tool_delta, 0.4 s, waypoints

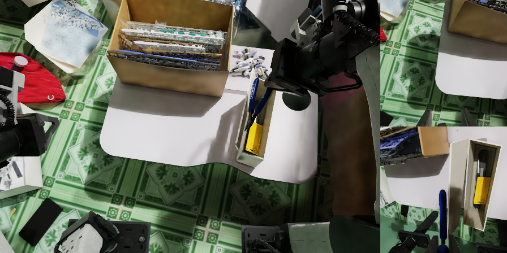R 146 462 244, -35 92 17, 90 38 -22, 10. L -290 482 173, 17 79 59, 98 -19 -4, 29. Camera 729, -2 95 32, 100 2 0

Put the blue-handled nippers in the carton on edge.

R537537543477497501490 L497468472511501512501
